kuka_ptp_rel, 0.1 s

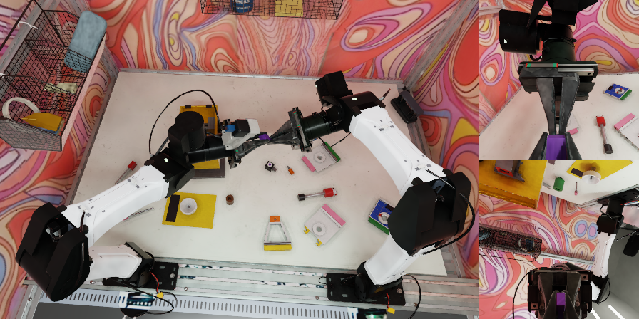R joints 20 102 90 -57 -66 98, 301 -27 249, -18 91 -38, -93 -28 -24, 4. L joints -33 76 49 20 37 19, 287 -6 280, 33 -94 -11, -92 -29 -24, 15. Camera -87 24 853, 48 3 -88, 6 -100 0

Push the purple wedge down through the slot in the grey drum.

R: PTP_REL {A1 -0.01, A2 0.00, A3 0.00, A4 -0.06, A5 0.00, A6 -0.03}
R: GRIP(26.6)
L: PTP_REL {A1 -0.22, A2 -0.22, A3 -0.19, A4 0.04, A5 -0.67, A6 -0.12}
L: GRIP(0.0)
